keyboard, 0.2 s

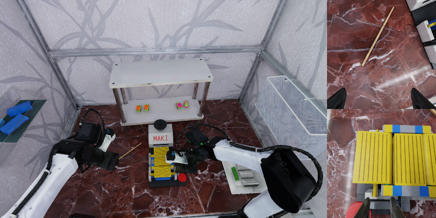R 62 744 345, -59 81 -3, -7 -1 100, 25. L -240 662 347, 13 92 38, 95 0 -32, 87. Camera 828, 0 72 70, 100 0 0

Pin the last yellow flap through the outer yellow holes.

R> f1 L> a8 r3 w2 q2
